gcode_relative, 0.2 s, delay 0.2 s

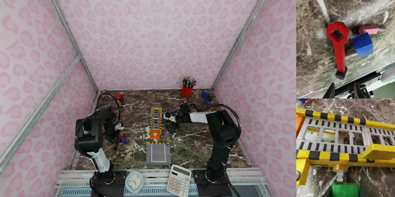R 342 -73 31, 8 77 -63, 99 -11 -1, 37. L 197 295 55, -43 -16 -89, -31 -90 31, 28. Camera -122 59 876, 65 1 -76, -1 -100 -2

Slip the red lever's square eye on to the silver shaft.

T1 G91 G1 X0.0 Y0.0 Z0.0 A0.0 B0.0 C0.0 S25.4
T2 G91 G1 X0.3 Y-0.4 Z-1.1 A-0.2 B-0.8 C0.2 S26.8
